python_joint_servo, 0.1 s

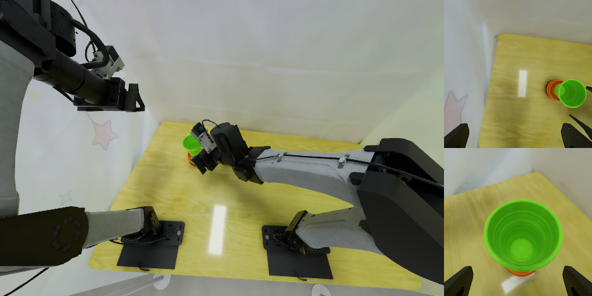R joints 49 83 39 11 -6 -4, 256 85 118, 48 69 -55, 82 -57 0, 92. L joints 12 76 98 -84 6 11, 269 271 308, 48 -1 -88, -1 -100 0, 92. Camera -45 -15 575, 57 5 -82, 5 -100 -3
right.servo_j([0.849, 1.449, 0.675, 0.191, -0.101, -0.062])
right.gripper.move(0.092)
left.servo_j([0.214, 1.324, 1.716, -1.474, 0.106, 0.198])
left.gripper.move(0.092)

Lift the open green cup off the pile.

right.servo_j([0.856, 1.504, 0.760, 0.199, -0.081, -0.051])
